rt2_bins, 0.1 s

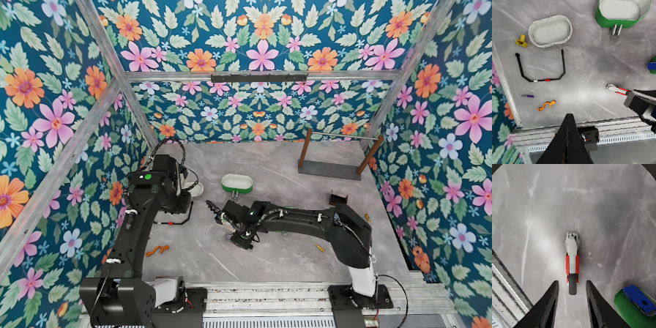R 192 93 68, 11 23 -97, 90 -44 0, 39. L 251 293 207, 25 -4 -97, -17 -99 0, 0. Camera -114 71 888, 63 0 -78, -2 -100 -1

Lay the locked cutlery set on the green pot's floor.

0 129 130 121 128 128 128 148 128 128 128 128 128 128 254
